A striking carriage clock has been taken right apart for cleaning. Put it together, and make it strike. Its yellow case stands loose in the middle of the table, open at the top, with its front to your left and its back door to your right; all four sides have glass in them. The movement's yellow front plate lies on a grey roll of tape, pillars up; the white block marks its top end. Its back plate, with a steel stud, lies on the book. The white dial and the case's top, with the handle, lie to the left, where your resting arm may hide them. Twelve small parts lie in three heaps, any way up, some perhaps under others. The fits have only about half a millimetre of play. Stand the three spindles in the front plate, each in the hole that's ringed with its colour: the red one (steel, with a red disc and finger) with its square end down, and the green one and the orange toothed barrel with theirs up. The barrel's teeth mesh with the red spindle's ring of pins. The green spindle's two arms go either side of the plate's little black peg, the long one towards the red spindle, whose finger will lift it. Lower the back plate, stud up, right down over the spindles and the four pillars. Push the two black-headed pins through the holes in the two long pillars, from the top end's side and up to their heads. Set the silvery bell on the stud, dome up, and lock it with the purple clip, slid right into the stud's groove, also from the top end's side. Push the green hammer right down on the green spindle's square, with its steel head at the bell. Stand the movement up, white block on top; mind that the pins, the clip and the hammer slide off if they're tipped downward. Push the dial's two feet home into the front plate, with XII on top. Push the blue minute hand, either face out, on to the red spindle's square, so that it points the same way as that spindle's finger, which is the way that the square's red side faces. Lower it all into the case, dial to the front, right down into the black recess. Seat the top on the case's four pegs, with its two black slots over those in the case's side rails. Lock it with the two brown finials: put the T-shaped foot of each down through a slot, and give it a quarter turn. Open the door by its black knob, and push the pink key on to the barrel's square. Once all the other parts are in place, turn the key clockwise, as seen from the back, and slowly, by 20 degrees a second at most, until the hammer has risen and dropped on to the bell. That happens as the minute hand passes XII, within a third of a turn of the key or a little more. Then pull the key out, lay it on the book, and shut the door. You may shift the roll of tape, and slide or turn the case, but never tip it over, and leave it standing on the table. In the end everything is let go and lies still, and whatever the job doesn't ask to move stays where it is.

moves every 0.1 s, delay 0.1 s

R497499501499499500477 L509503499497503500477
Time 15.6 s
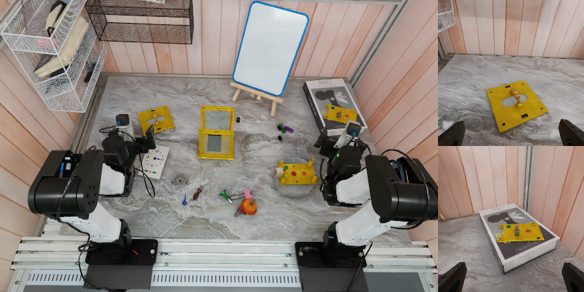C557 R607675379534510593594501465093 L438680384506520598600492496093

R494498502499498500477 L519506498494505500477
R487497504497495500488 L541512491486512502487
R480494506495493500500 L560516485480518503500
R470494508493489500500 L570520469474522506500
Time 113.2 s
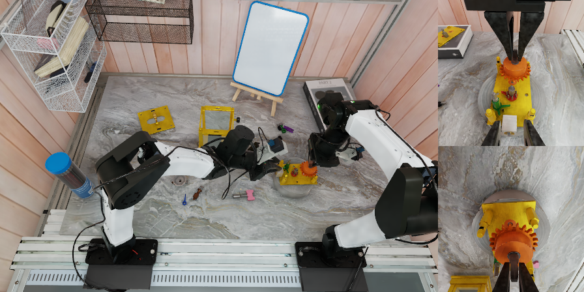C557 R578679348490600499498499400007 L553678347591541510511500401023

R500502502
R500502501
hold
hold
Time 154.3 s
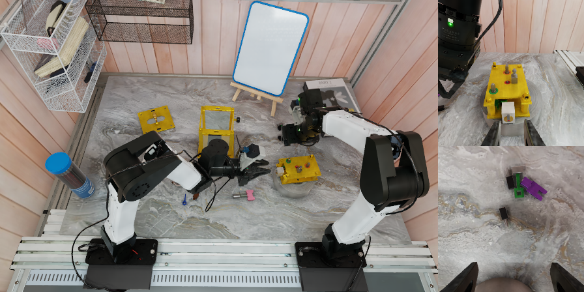C557 R572693382492593536599502516069 L545679346598516510510501401023

R500487523510500500500
R501488520509501499500
R501489519508501499500
R502489519508502499500
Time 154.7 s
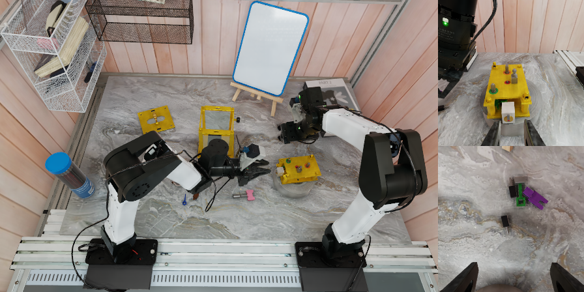C557 R571692385491592538598503518069 L545679346598516510510501401023

R502490517507502499500
R503493513505502499500
R503497507503502499500
R503500502
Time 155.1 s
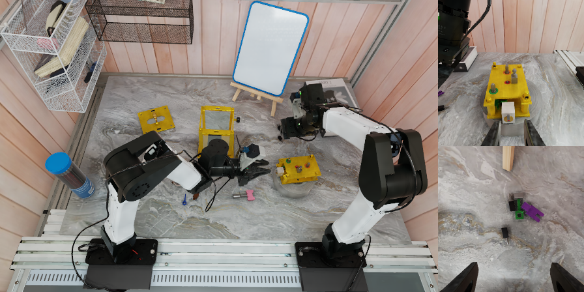C557 R571689389490589544598502518069 L545679346598516510510501401023

R502502500
R502502498
R501502498
R500502498
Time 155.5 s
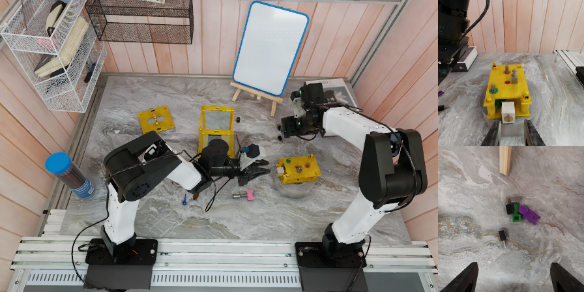C557 R571689390492589545598501517069 L545679346598516510510501401023

R500502498
R500502498
R500502498
R500502498
R500502498
R500506508498499500471
R501509519497498499471
R498516538497497499484
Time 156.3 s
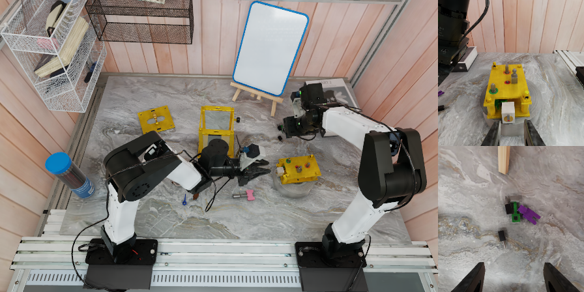C557 R572691390492590543599501517049 L545679346598516510510501401023

R495519551498495499500
R494516540499495499500
R495512521499495500500
R496503505500496500500
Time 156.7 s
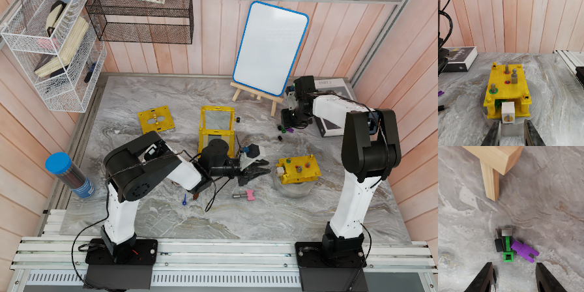C557 R572699404493591540599500517040 L545679346598516510510501401023

R496495504502496501500
R496494504502497501500
R496494504502497501500
R496494504502497501500
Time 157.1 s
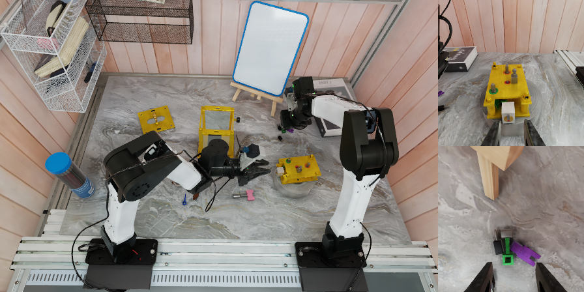C557 R572700404494592539598499518040 L545679346598516510510501401023

R496494504502497501500
R496494504502497501500
R497495504
R498496503
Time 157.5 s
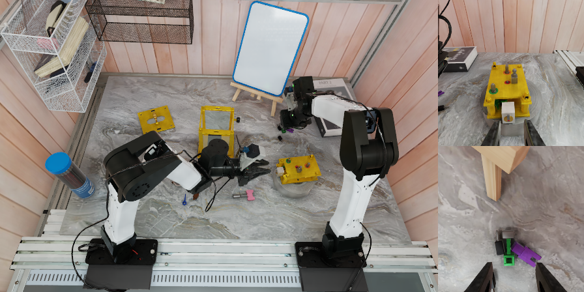C557 R571699404492591540598500520040 L545679346598516510510501401023

R499497501
R499498501
R500498501
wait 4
R498501501
R495504501
R493511505
R493518509
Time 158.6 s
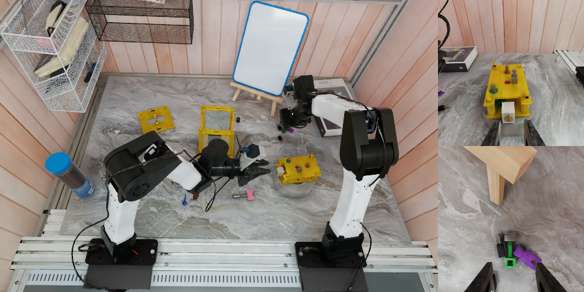C557 R571699405491591541598500521040 L545679346598516510510501401023

R492524510
R492529508
R493525505
R495520505
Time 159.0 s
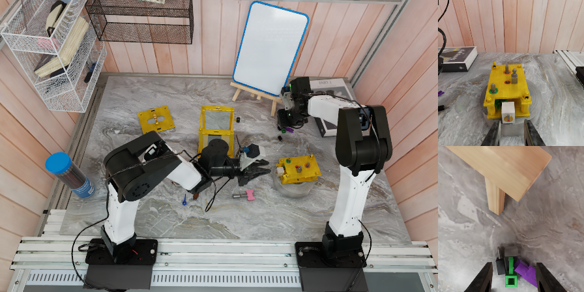C557 R570704408491591541598500522040 L545679346598516510510501401023

R496514504
R496511503
R497510501
R497510499
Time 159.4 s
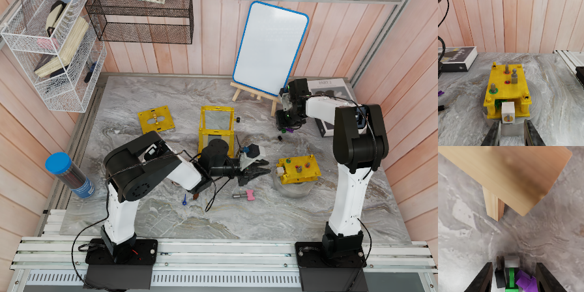C557 R569706410491590542598500522040 L545679346598516510510501401023

R497510498
R497510498
R497510497
R498509497
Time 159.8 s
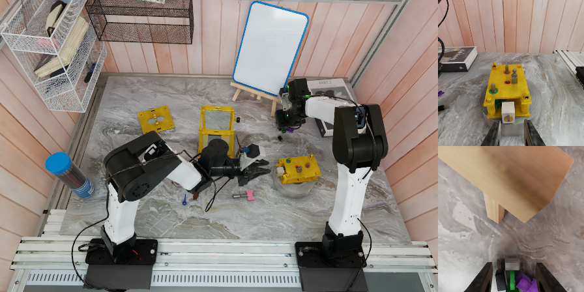C557 R569706410491590542598500521040 L545679346598516510510501401023

R500506498
R501503499
R502501499
R501501499
